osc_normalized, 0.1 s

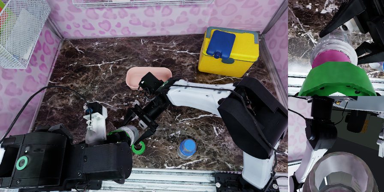R 138 90 150, -70 70 -18, -68 -72 -15, 66. L 87 109 238, 41 -19 -89, 15 -95 27, 68. Camera -4 -8 699, 46 9 -88, 4 -100 -8

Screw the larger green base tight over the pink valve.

[0.000, 0.000, 0.000, 0.000, 0.000, 0.000, 0.48, -0.003, 0.001, 0.001, 0.000, 0.000, 0.000, 0.42]
